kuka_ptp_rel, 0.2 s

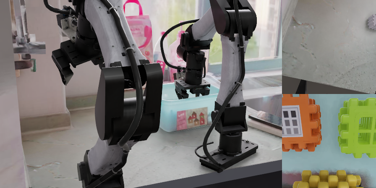R joints -27 89 56 -51 -1 -7, 251 -353 66, 10 -3 -99, -33 -94 -1, 54. L joints -24 44 78 -87 0 -19, 133 172 304, 56 -25 -79, -15 -97 20, 92. Camera -646 738 558, 69 -66 -30, -69 -72 0

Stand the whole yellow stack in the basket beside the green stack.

R: PTP_REL {A1 -3.06, A2 0.66, A3 0.11, A4 0.21, A5 -0.62, A6 -2.88}
R: GRIP(44.1)
